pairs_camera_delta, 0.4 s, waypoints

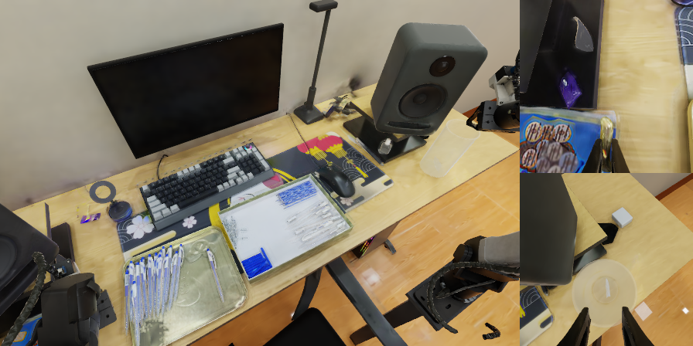R 559 -130 670, 8 -4 100, 99 9 -8, 32. L -371 277 555, -50 6 86, 82 -29 49, 11. Camera 644, 0 -64 -77

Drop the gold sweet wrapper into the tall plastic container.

R: position x=-19 y=+22 z=-19 rotation rx=-3.8 ry=-10.2 rz=-0.1 grip=-6 | L: position x=+29 y=-22 z=-1 rotation rx=+0.6 ry=+1.5 rz=+1.7 grip=-3
